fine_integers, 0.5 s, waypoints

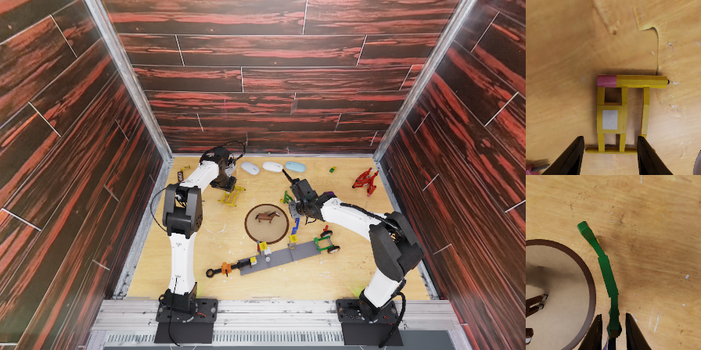R 362 -92 90, 49 13 -86, 26 -96 0, 24. L 482 218 63, 24 -9 -97, -33 -94 0, 47. Camera -114 51 911, 62 0 -78, 0 -100 0
36201,-9179,8962,-29395,-3945,-8029,2369,48198,21753,6279,30278,-5137,3843,4651

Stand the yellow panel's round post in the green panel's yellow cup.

36152,-9188,8878,-29390,-3953,-8013,2426,49096,21183,2446,30227,-5301,3954,4588
